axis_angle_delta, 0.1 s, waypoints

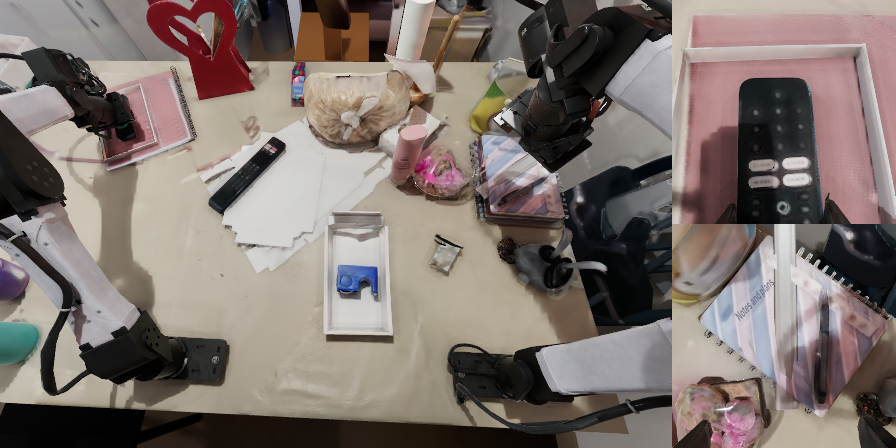R 378 -325 181, 27 -39 -88, -82 -58 1, 80. L 555 590 33, 59 29 -75, 44 -90 0, 45. Camera 57 -10 580, 37 4 -93, 5 -100 -2

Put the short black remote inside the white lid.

right position: 0.0 -0.1 0.0; rotation: 0.81 0.42 -0.40 0.4; gripper: 8.0
left position: -0.2 0.0 -0.4; rotation: 0.08 0.92 0.39 0.9; gripper: 3.4
